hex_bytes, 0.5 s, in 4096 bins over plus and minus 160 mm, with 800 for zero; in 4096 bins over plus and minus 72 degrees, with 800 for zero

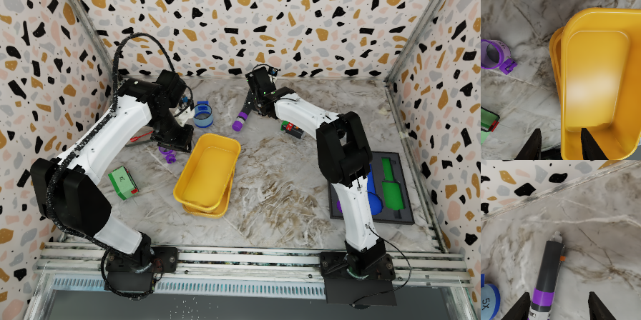R 48 736 663, -9 72 69, 93 30 -19, 55. L -179 657 421, 13 99 9, 95 -10 -30, 37. Camera 842, -2 87 50, 100 2 0

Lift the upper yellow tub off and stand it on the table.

8646A69B28287FC81B7088487CD8CB8107FA7F69BD
